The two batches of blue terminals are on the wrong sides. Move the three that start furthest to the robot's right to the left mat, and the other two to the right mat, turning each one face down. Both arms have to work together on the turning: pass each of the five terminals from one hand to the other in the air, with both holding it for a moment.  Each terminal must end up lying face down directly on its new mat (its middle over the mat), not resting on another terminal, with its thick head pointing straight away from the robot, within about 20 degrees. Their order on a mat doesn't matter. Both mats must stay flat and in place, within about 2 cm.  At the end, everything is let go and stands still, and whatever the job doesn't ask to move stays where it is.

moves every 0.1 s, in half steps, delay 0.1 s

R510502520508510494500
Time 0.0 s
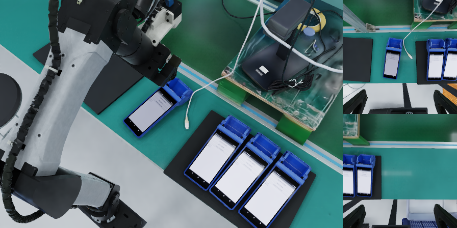C562 R604624268528588538581499441093 L495623350528589535578500437094

R519502543518518487500
R500538564520520490500
R473562579523518491500
R452588587524516495500
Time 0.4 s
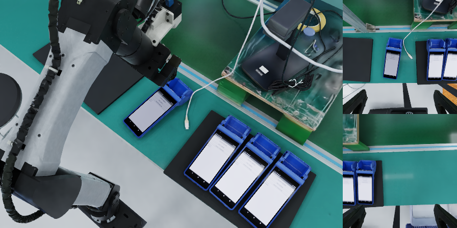C562 R603630274531587539578501437093 L495623350528589535578500437094

R449596594525518497500
R454596600526520496500
R455596605528520497500
R454598603528520497500
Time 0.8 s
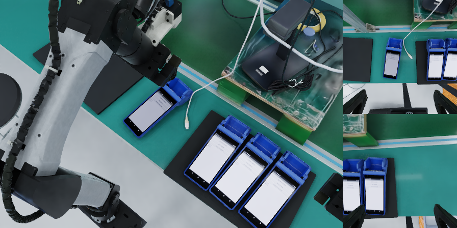C562 R590651287529586542577505437093 L495623350528589535578500437094

R451606602523518498500
R451616585513514501500
R450618571506510501500
R466588549502508499500
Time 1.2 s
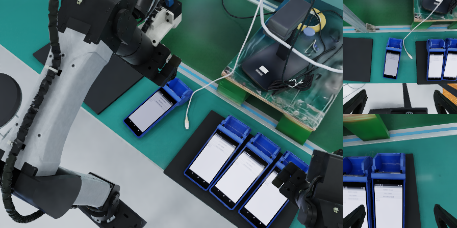C562 R579673299528586543576508435093 L495623350528589535578500437094

R476560535502506496500
R493522525506506495500
R501504514506504495500
R505500506504504495500
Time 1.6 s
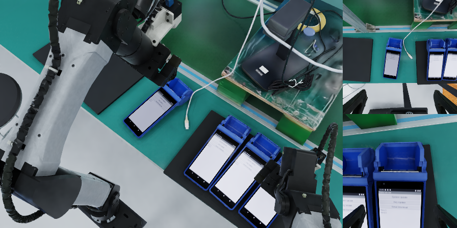C562 R575683304527587542575508434093 L495623350528589535578500437094

R504502502
R503504498
R502504496
R500506497
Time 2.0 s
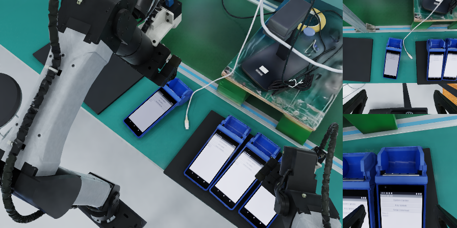C562 R575683304529586543574509434093 L495623350528589535578500437094

R500504497
hold
hold
hold
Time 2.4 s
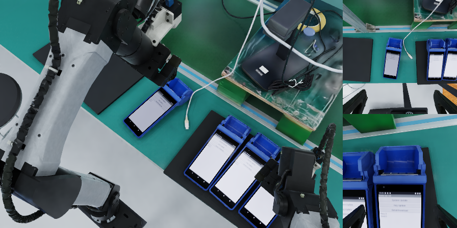C562 R575683304530586542574507433093 L495623350528589535578500437094

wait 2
R496510498497498502500 L525494504496496474500
R493520497494498505500 L552486507491490447500
R494534495489498505500 L555490507483482426500
R493542493487498507500 L551486505482478414500
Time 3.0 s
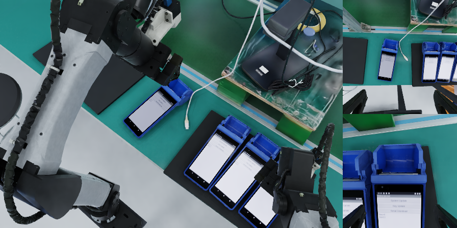C562 R575685304530586540574506433093 L498625350536588532579489440094

R493542490486498505500 L542486504480478408500
R493540490487498507500 L544482503481482405500
R493534493489498505500 L545480504481488405500
R493528493491498504500 L544476505482490404500
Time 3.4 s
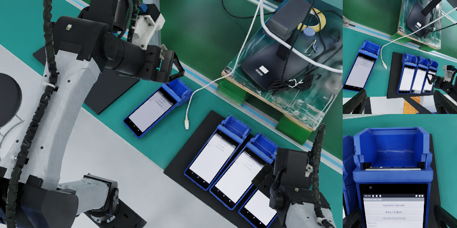C562 R575692302529590534574502433093 L500630350563572529576450458094

R494518495494498505500 L542472507482494407500
R495508496 L538466505483498409500
R495506496 L535466504484502413500
R495506496 L530470500484506420500
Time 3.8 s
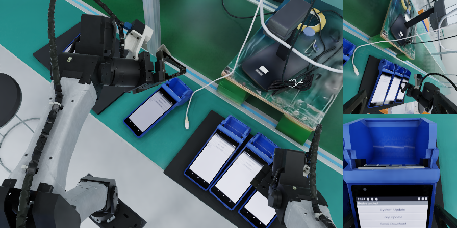C562 R575694302528591532574501433093 L504635350585545527551418476094

R495506496 L525472494485510429500
R495506496 L521468492490512438500
R493508487494498505472 L516464488496512446500
R491510481489500505472 L515458487499512454500
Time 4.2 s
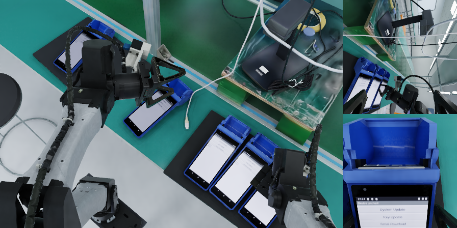C562 R574694302527591532574502433087 L508640350595519524522403492094

R494498465482500503484 L512474486497512462500
R492490451475500506486 L512496486493512470500
R476446468487496519486 L512508489493510480500
R462404488499490533486 L509506489495508486500
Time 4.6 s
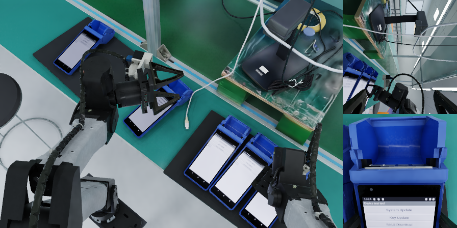C562 R573693302525592530575502433080 L509644349598505521504400503094

R464362504522492551490 L509488491504508492500
R475324530549498561490 L504482492508506494500
R482302557570504563490 L504484492509504499500
R473296569577500562490 L503488493509504499500
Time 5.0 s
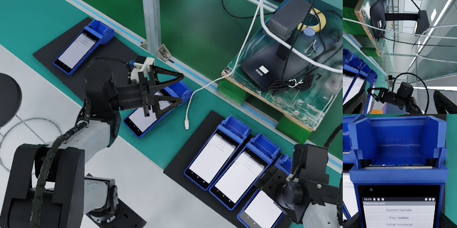C562 R569681298501594533571522433080 L510645348598501520500400506094

R450306584580494563490 L504490495506504498500
R433310595583488563490 L504490495506504498500
R415318604586482564490 L504492495504504499500
R407316610592478562490 L502496496
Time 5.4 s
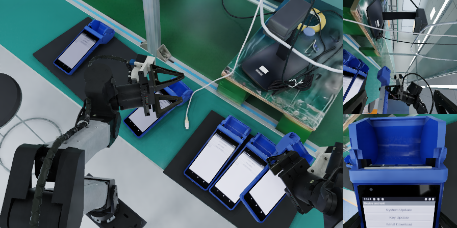C562 R564663306476579556555559441080 L510643348598500519500400504094

R396324605591474560490
R383340595588468560490
R380358577581464560490
R385366569577462558490
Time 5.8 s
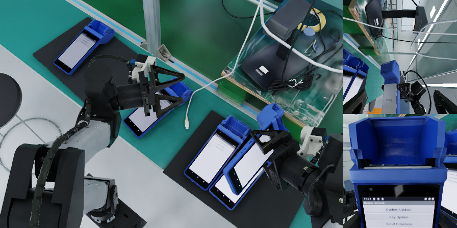C562 R547651319449547572532588465080 L510643347598500518500400503094

R394376562572464554490
R401376554569464551490
R410392550561466543490
R416410548553470536490
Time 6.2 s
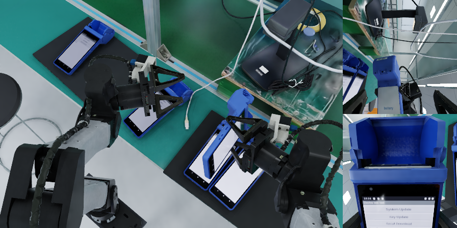C562 R533651328432522570508597477080 L510643347598500518500400503094

R431416535548474522490
R447408526547480513490
R471388518551488505490
R486378515553492501490
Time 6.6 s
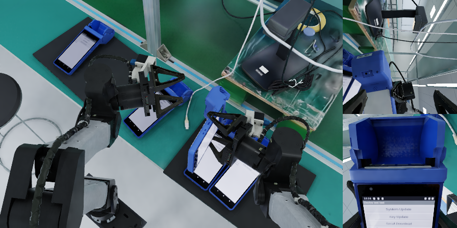C562 R524656332425515564498597476080 L510643347598500518500400503094

R492382513552494500490
R495392511548494498490
R494396509545494497490
R494400509545494497490
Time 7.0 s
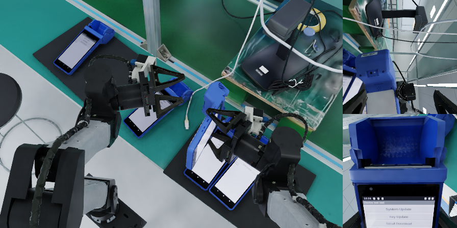C562 R524653333424511564497598480080 L510643347598500518500400503094

R495406506542494497490
R497424502535496497490
R498446497528498497490
R499460496520500498490
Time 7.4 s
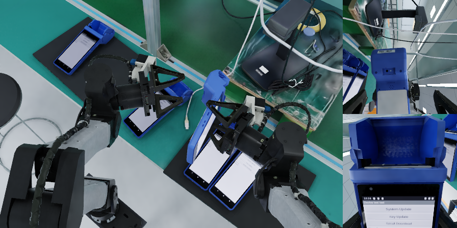C562 R523645334422503563498600492080 L510643347598500518500400503094

R500472497513502498490
R502486499506502498490
hold
R501508502
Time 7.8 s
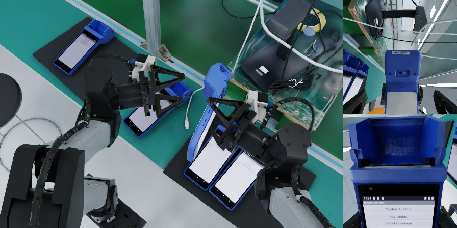C562 R523640333422500563499600499080 L510643347598500518500400503094

R502510503
R501510502
R501510502
R501510502
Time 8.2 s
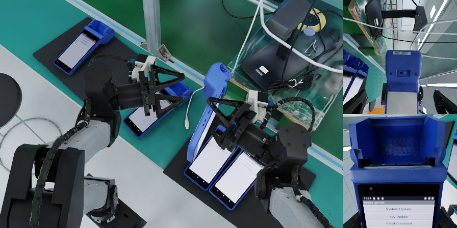C562 R523640333422499563499600500080 L510643347598500518500400503094

R501508502
R501508502
R500508500
R501506502
R501504502
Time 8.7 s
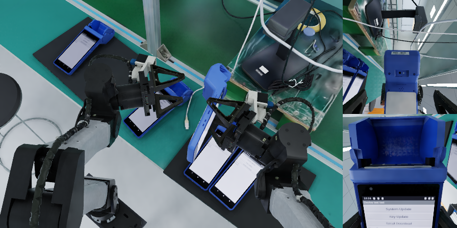C562 R523641333422500563499600499080 L510643347598500518500400503094

hold
hold
hold
L517496517502486499500
L534494533504472499500
